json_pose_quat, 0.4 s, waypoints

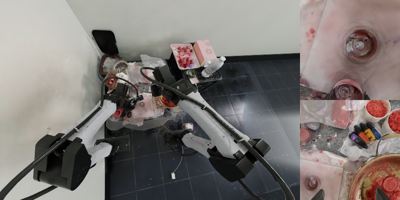R 326 -92 169, 47 8 -88, 17 -99 0, 60. L 266 81 35, 8 -34 -94, -97 -26 1, 37. Camera 112 2 654, 28 -8 -96, -11 -99 5
{"right": {"position": [0.326, -0.092, 0.169], "rotation": [0.022, -0.966, -0.082, -0.245], "gripper": 0.060}, "left": {"position": [0.266, 0.081, 0.035], "rotation": [0.112, 0.781, -0.599, 0.138], "gripper": 0.037}}

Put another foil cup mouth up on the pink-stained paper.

{"right": {"position": [0.329, -0.091, 0.171], "rotation": [0.015, -0.965, -0.080, -0.248]}, "left": {"position": [0.268, 0.078, 0.037], "rotation": [0.115, 0.781, -0.597, 0.141], "gripper": 0.032}}
